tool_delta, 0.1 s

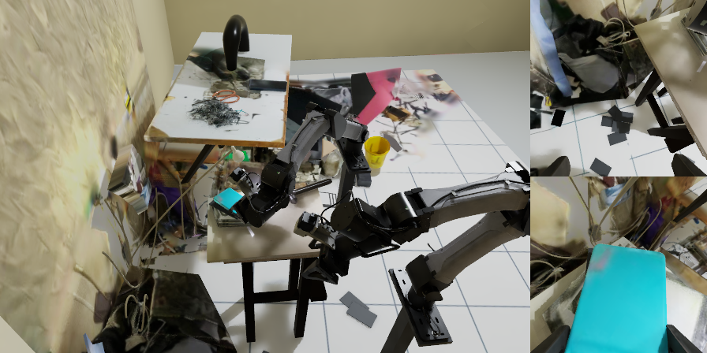R -77 823 801, -65 60 46, 58 0 82, 72. L 106 706 515, -66 72 20, 28 -1 96, 79. Camera 882, 0 66 75, 100 0 0

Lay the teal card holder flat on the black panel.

R494502507498499499482 L500500500500500500501
